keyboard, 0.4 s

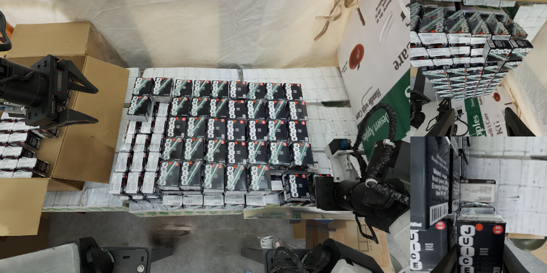R 283 534 114, 0 95 32, 100 0 0, 48. L -218 346 233, 47 85 25, -11 -22 97, 58. Camera 631, -1 90 43, 100 1 0

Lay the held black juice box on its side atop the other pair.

R> a1 f7 x6 L> x1
